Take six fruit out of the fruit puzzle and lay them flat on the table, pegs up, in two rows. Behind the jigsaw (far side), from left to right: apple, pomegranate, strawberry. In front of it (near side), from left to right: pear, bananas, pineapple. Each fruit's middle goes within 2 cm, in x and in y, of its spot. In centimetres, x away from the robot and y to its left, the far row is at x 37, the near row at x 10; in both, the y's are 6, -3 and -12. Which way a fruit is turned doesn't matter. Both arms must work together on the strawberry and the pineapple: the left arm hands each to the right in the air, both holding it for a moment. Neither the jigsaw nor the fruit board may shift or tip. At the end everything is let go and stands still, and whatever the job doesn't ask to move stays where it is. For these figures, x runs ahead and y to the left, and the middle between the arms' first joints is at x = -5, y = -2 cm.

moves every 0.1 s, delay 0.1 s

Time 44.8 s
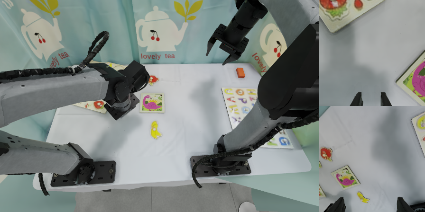C557 R552592357483598514583522449063 L469629326489595528571487569023

R476513508488518512500 L485495516486493479500
R475512509488518511500 L486493520488493479500
R475512508488518511500 L486494521488493479500
R475512510488518511500 L484496520488492479500
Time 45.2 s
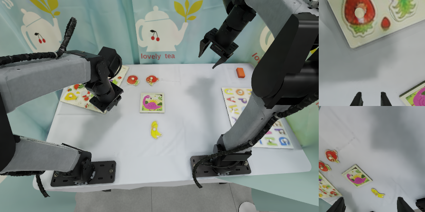C557 R546598359475597506571522433063 L458630330501599512556490582023

R475513510488518511500 L484496521489492479500
R475512510488518511500 L483496522490491479500
R476511509488517511500 L485496521491492480500
R481507507491513509500 L491496517494495484500
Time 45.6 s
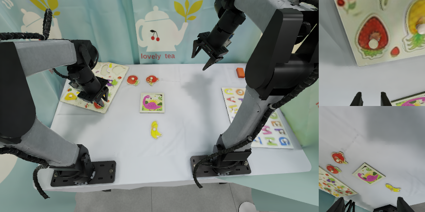C557 R540602362467594500557520420063 L448631335515599499542495591023

R483505506492511508500 L495497514495496485500
R484504505493509507500 L496497512496496487500
R484504504493508506500 L494498513497495488500
R486504503493507505500 L495498513498496489500
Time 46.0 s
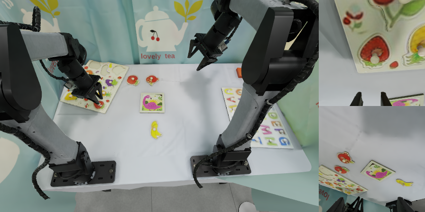C557 R536605365460592498546518413063 L443631337525597492534499594023

R488503502494506504500 L497498512499497490500
R490502501495505504500 L499497512500498491500
R490502501495504504500 L500498511500497491500
R490503501494504504500 L500500511499496491500
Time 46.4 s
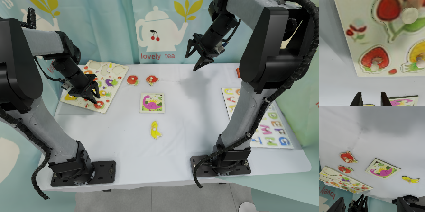C557 R534606366457590497540517410063 L441632339530595489530501595023

R489504501494504504500 L499502511498495491500
R489504501494504503500 L500502511499496491500
R491502499496503503500 L501499510500497492500
R493501499496502502500 L503497509502498494500
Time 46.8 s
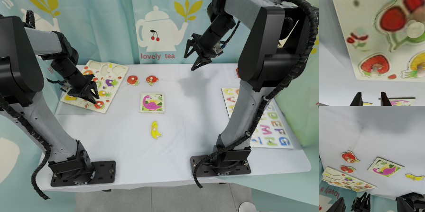C557 R532607367455589496537515408063 L440634339534593487526504596023

R495501498497501502500 L503496509502499495500
R495501497497500501500 L504496509503499495500
R495501497497500501500 L504496509503499495500
R496501497497500501500 L503497508502499496500
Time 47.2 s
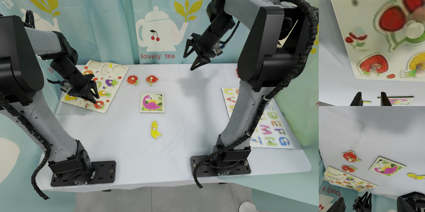C557 R532607367455589497536515408063 L440634340536592487526503597023

R496501497497500501500 L501498505501500497500
R497501498 L501500502
R499500498
R499499498
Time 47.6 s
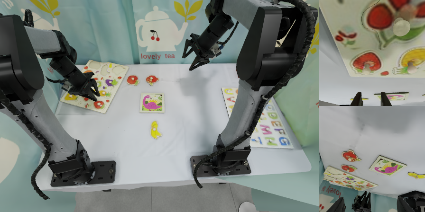C557 R531607367454589496535514408063 L440633342539591489525501597023

R500499498
hold
hold
hold
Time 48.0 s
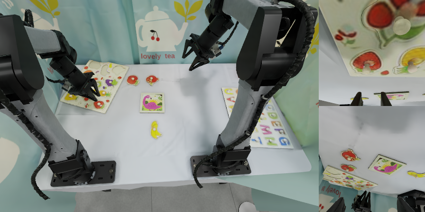C557 R531607367454588495535513407063 L440633342539591489526501597023

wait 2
L499507498
L499511496
L499515495
L499517495
L498515498
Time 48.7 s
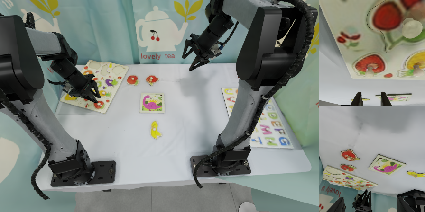C557 R531607367454588495535513407063 L441635340540591488526502597023

L498511500
L498511501
L498512501
L498514500
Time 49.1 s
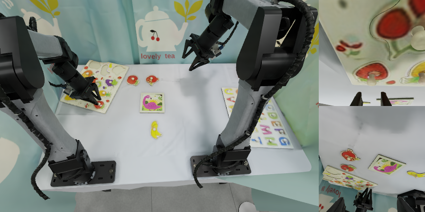C557 R531607367454588495535513407063 L441637340540591488526502597023

L498512500
L498509500
L499506501
L499505500
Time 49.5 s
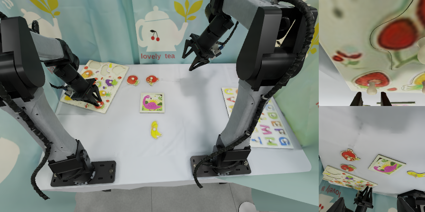C557 R531607367454588495535513407063 L441640340540591488526502597023

L499505500
L499505499
L499504500
L499502500
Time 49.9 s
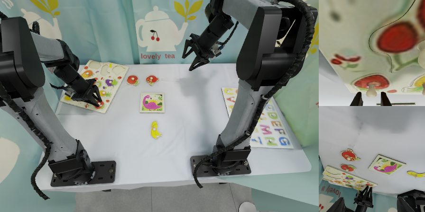C557 R531607367454588495535513407063 L441640340540591488526501597023

hold
hold
hold
hold
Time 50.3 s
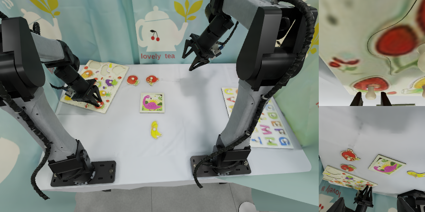C557 R531607367454588495535513407063 L440641340540591489526501597023

L499500499500499500482
L499500499500499500482
L499500499500500500492
L500500499500500500495
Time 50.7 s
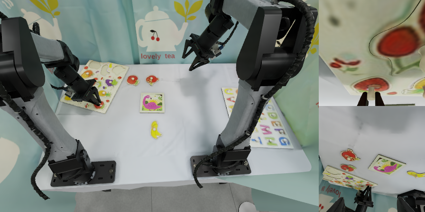C557 R531607367454588495535513407063 L440641340540591489525501597011

L500489500500500500495
L500479502500500500495
L500475502
L500473503
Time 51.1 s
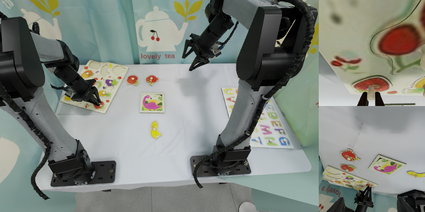C557 R531607367454588495535513407063 L440640340540591488525502597011

L500478502
L500483502
L500486503
L499487504
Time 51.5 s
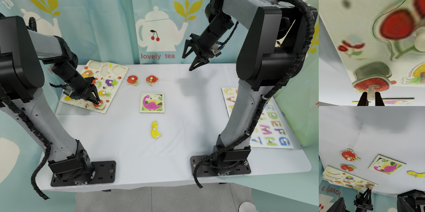C557 R531607367454588495535513407063 L441637339540591487525503597011

L499487505503500501490
L499487505503500501490
L499489505503500501490
L500493503
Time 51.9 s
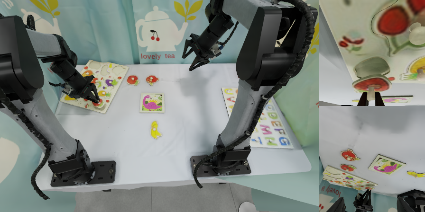C557 R531607367454588495535513407063 L440635340540591488525502597011

L500498500
L501500499
hold
hold
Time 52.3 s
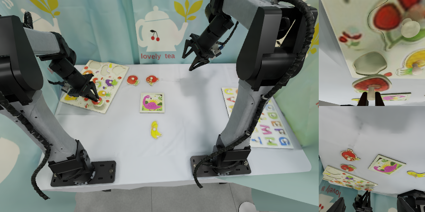C557 R531607367454588495535513407063 L440634340540591489525501597011

hold
R492503501499502501500 L511493508500497500490
R484505503497504502500 L522486515500495500490
R484506502497504503500 L522485516500494500490
R478509503495505504500 L528486519500492499490
R475512504494507504500 L532488520499490498490
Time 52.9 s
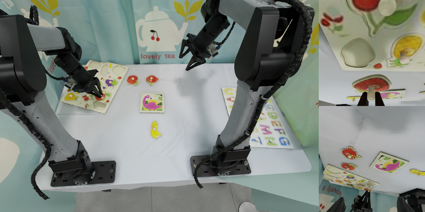C557 R527607367453588495534513407063 L445631344538592490524500597011

R470516504493508505500 L536489523499488498490
R467519504492508505500 L540491526499488498490
R467520504492509505500 L541494527499487497490
R469521504492509505500 L539497529499487497490
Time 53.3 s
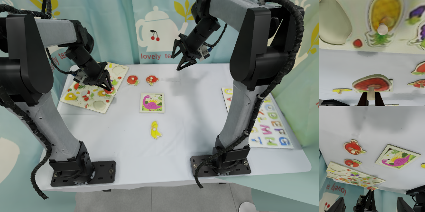C557 R518608368450586495529511405063 L455626350538592494517500598011

R469521504492509505500 L539501530498487497490
R468521504491509505500 L540503530497487497490
R468521504491509505500 L540504529498487498490
R470522502491508505500 L539504528498487498490
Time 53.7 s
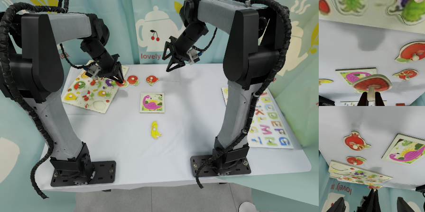C557 R508612370447584495522508403063 L467623358538592497509499600011

R473520502492508505500 L535505525498488498490
R477519501493507504500 L529506523498489498490
R481518501494506503500 L524507519498490498490
R484517500494505503500 L520508517498492498490
